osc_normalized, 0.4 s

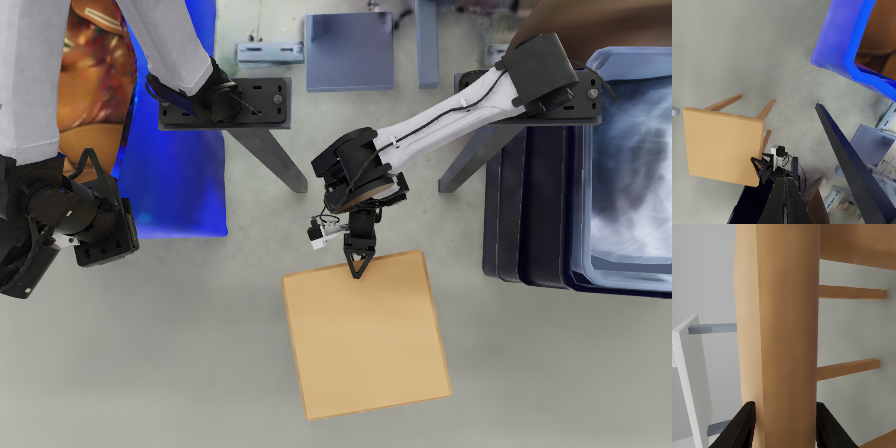R -261 34 -329, -93 11 -35, 36 6 -93, 42. L -208 342 83, -12 9 -99, 94 33 -8, 2. Camera -248 -2 711, 8 8 -99, 1 -100 -8

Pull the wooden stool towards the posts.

[0.136, -0.027, 0.007, 0.013, -0.003, -0.079, 1.00, -0.003, 0.001, 0.003, 0.001, 0.003, 0.000, 0.95]
